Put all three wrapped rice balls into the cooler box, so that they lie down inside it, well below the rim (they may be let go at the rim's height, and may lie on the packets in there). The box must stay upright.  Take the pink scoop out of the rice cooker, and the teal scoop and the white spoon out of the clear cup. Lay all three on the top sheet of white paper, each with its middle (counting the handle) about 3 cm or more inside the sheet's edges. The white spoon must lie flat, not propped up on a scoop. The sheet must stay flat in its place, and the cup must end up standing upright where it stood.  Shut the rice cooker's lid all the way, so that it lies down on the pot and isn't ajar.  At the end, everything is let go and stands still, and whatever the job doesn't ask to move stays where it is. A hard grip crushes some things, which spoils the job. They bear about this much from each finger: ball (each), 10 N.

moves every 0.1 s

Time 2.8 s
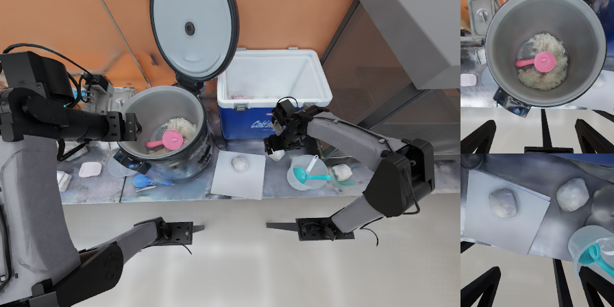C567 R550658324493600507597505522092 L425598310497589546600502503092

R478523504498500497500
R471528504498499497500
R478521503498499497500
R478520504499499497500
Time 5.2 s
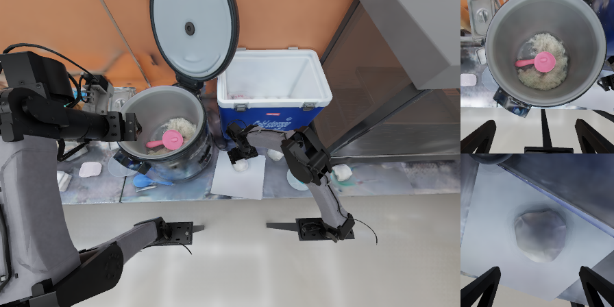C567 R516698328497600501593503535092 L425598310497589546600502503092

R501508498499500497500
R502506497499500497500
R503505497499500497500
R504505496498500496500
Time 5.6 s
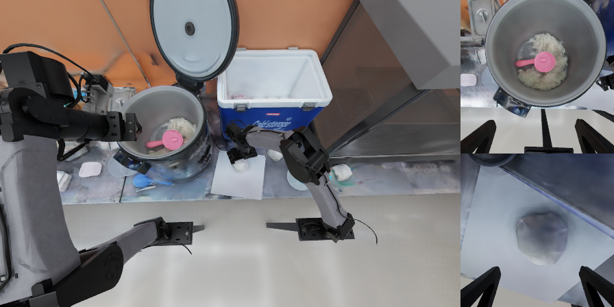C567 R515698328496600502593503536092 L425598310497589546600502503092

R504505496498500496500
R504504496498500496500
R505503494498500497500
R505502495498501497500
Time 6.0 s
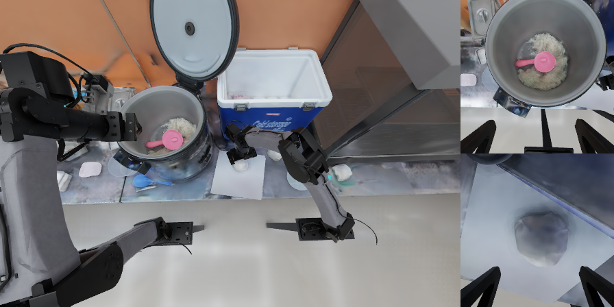C567 R515699328498600501593502536092 L425598310497589546600502503092

R504501496
R503501497
R502500499
hold
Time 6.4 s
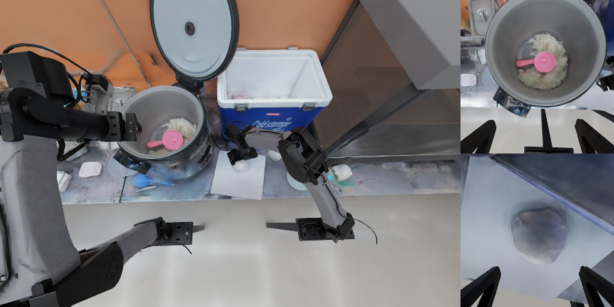C567 R516700327500600500594500535092 L425598310497589546600502503092

hold
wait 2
R498512502
R497523504
R497531504
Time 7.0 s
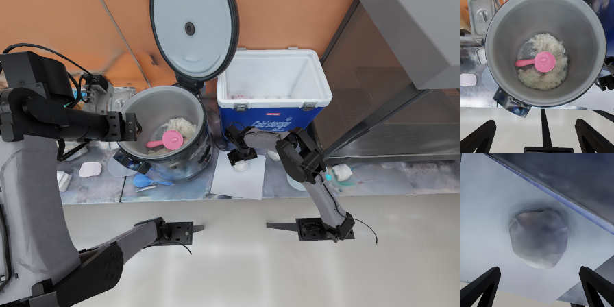C567 R516704327501600498594499535092 L425598310497589546600502503092

R496532505
R494527507503500503500
R491523509504500504500
R491514510504500504495
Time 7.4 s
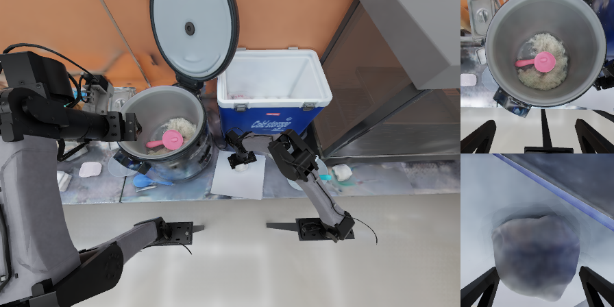C567 R517713326503600497594498535092 L425598310497589546600502503092

R492507509504500504495
R492501508504499504495
R493499508503499504495
R494499507503499503495
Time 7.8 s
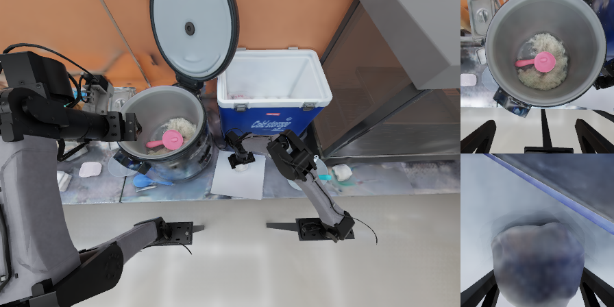C567 R516715327502600498594499535084 L425598310497589546600502503092

R495499506502499503495
R495498505502499503495
R496499504502500502495
R497499503501500502495
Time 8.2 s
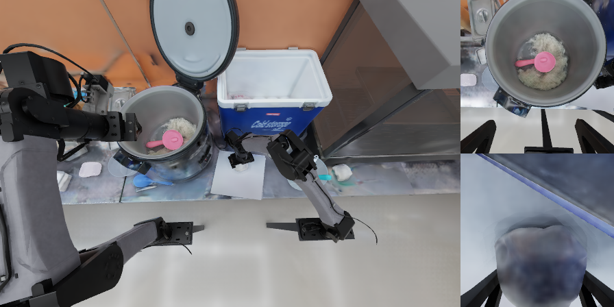C567 R516715327501600499594500535079 L425598310497589546600502503092

R498499502501500501495
R498499502501500501495
R499499501500500501495
R499499501500500501495
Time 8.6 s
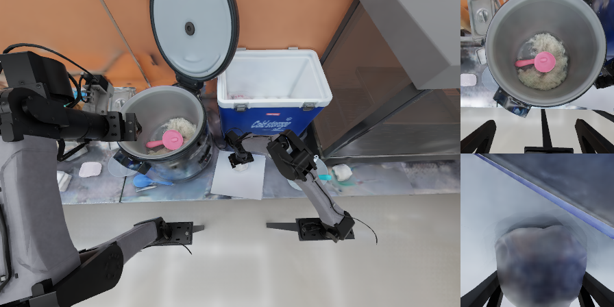C567 R516715328500600500594500535076 L425598310497589546600502503092

R499499500500500501509
R499477500
R500456500
R503432500504500500500
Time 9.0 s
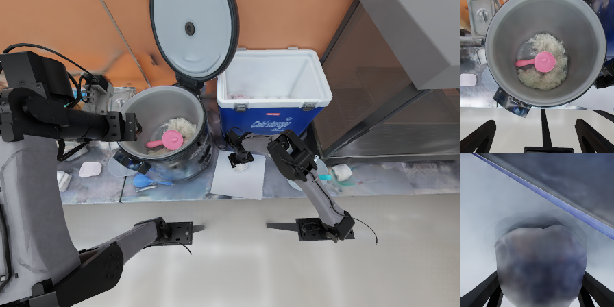C567 R515713328500600500594500535076 L425598310497589546600502503092

R506411499507501500500
R505424500507501500500
R505449500505501499500
R507478495501501496500
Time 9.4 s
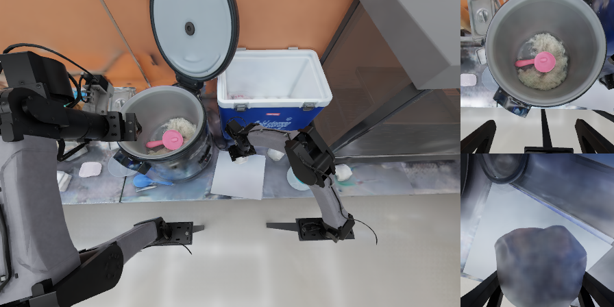C567 R514693331495600508594502535076 L425598310497589546600502503092

R511494489498501494500
R511495490498501494500
R509495491498501495500
R507494493498501496500
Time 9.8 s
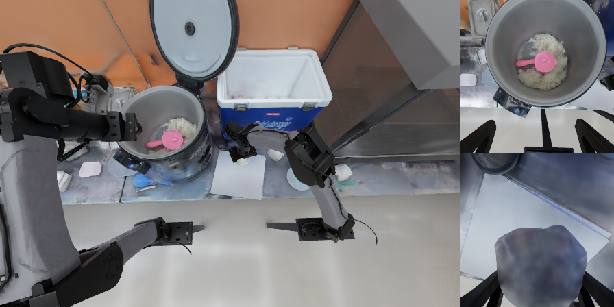C567 R516693328499600506594499535076 L425598310497589546600502503092

R504493496
R501493499
R499493502
R498493503
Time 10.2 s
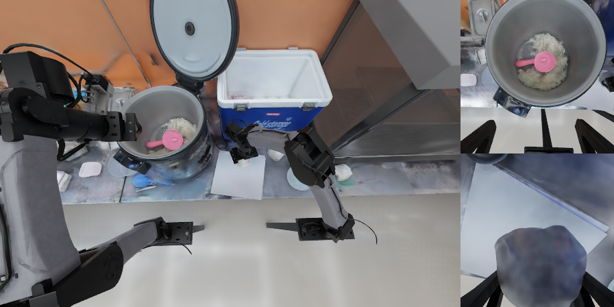C567 R518693327502600505594497534076 L425598310497589546600502503092

R497493504
R497494504
R497496503
R498498502
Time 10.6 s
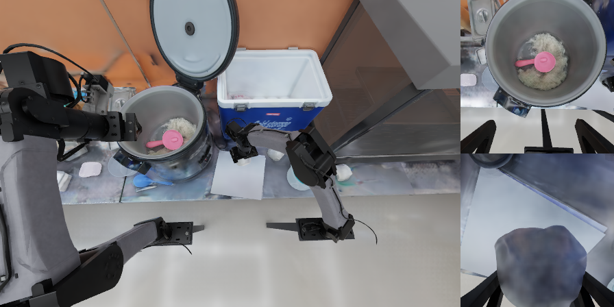C567 R517692328501600506594497534076 L425598310497589546600502503092

R498499502
R498500502
R498500502
R498500502
R499500502
R498500502
R498500501
R499500501
hold
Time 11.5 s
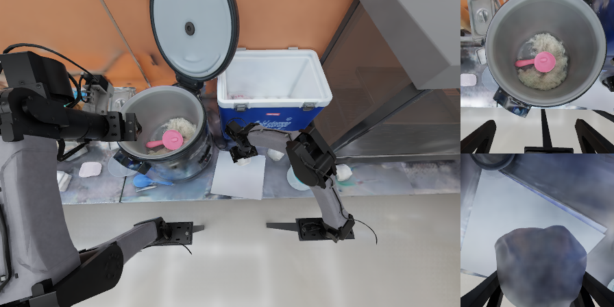C567 R517691328501600506594497534076 L425598310497589546600502503092

hold
R509481499505501501500
R518460499509502500500
R528443500513503500500
R531435506515503501500
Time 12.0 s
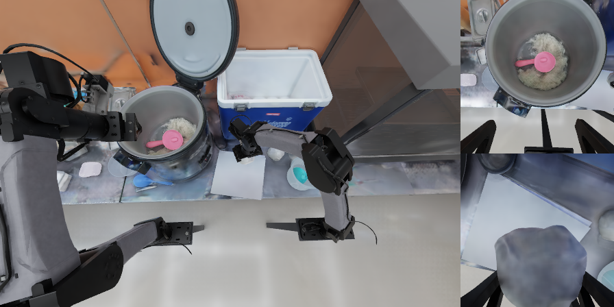C567 R521678327499599514594497534076 L425598310497589546600502503092

R536439509515504500500
R543446512513504498500
R546450517511504496500
R546450520511503496500
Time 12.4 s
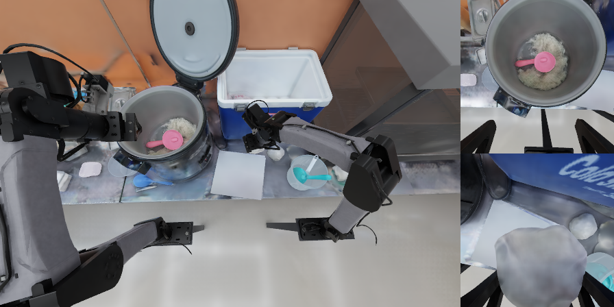C567 R530656331496595530596495528076 L425598310497589546600502503092

R542451525510501496500
R537449530511500496500
R530447537512499497500
R527445541513499498500
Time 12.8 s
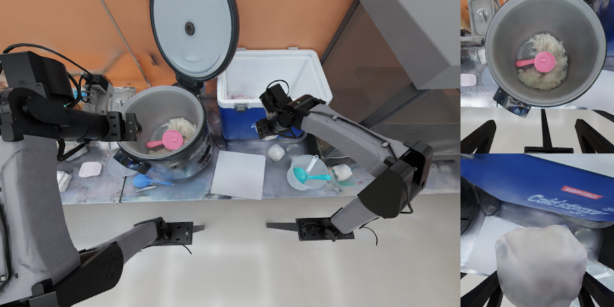C567 R541640341497592540597492524076 L425598310497589546600502503092

R526445544513498499500
R526446546513498499500
R526450549513498499500
R525457552512498499500
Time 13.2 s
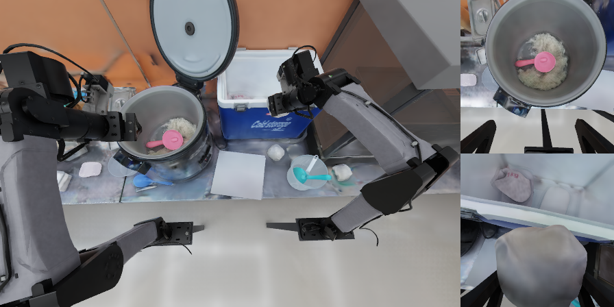C567 R549618354495584554597492522076 L425598310497589546600502503092

R521475551509498499500
R517493550506497499500
R514505547503496500500
R506510535501496500500
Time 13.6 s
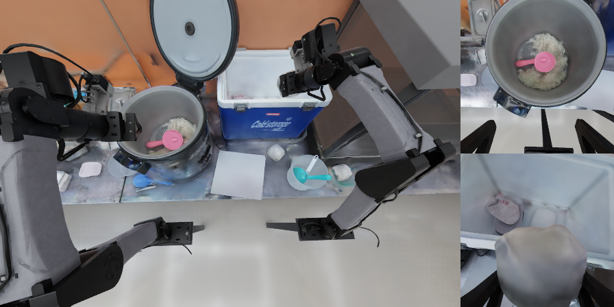C567 R556610367496579562597490520076 L425598310497589546600502503092

R505513538503497502500
R505516542504497503500
R507519551505498505500
R507528555506499506500
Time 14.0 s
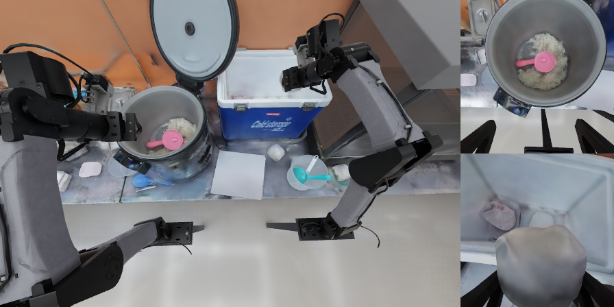C567 R560612375495579562598491519076 L425598310497589546600502503092

R504535554506499507500
R499536549506498507500
R495531542506497506500
R494531536505498505500
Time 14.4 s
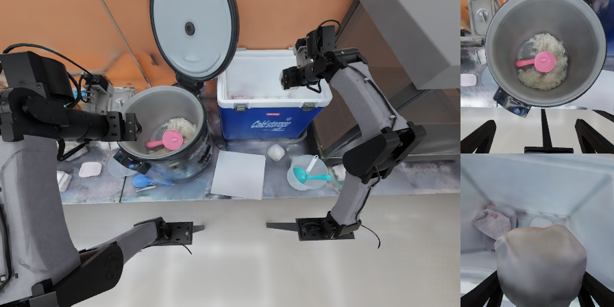C567 R562619384492577563598495518076 L425598310497589546600502503092

R494531532505498504500
R495532530504498504500
R497534528503499504500
R499534526502499503500
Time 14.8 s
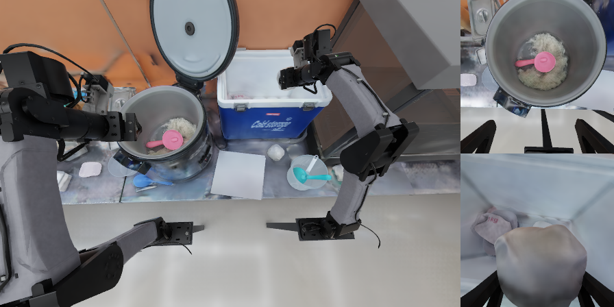C567 R561622387491576564598497518076 L425598310497589546600502503092

R499532524502499503500
R498529523503499503500
R498529522503499503500
R498529522502499503500
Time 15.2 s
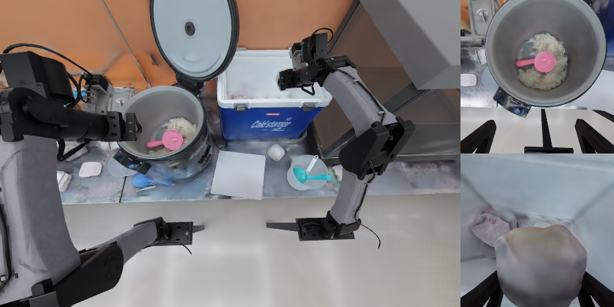C567 R561626389490576564598497518076 L425598310497589546600502503092

R499529522502499503500
R499527521502499503500
R499523519503499503500
R499520518503499503500
